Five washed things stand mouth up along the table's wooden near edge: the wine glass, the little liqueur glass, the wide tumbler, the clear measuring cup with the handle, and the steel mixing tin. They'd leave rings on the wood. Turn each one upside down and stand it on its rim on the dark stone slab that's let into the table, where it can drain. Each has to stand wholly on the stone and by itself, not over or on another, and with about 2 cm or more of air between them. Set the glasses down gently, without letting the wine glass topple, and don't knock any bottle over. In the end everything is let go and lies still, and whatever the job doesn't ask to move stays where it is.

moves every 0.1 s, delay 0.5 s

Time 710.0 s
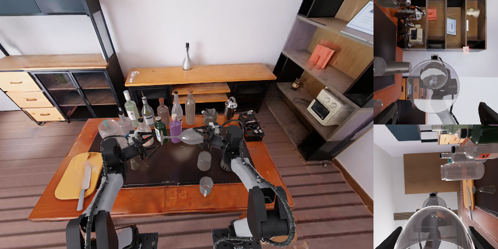C546 R507643370408505538504600497074 L467640360583499556498400501092

R500490497504499501490
R500490497504499501490
R500490498504499501490
R500490497504499501490
R500490497504499501490
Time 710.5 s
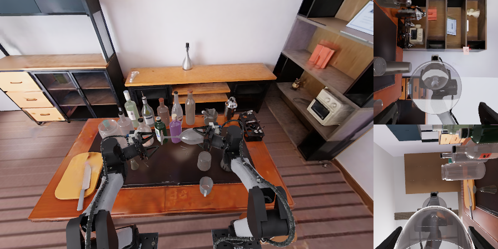C546 R507642370408504538503600497074 L467640360583500556498400502092

R500490497504499501490
R500490497504499501490
R500490497504499501490
R500491498503500501490
R501492498
R501494499
R501494499
R501495498
